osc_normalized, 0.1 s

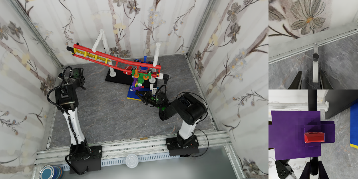R 325 -60 127, 63 77 -10, -4 -10 -99, 14. L 522 491 22, 29 79 -54, 93 -37 -5, 30. Camera -129 -4 961, 50 -3 -86, -10 -99 -2

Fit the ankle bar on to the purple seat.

[0.000, 0.000, 0.000, 0.000, 0.000, 0.000, 1.00, -0.003, -0.001, 0.000, 0.000, 0.000, 0.000, 0.39]
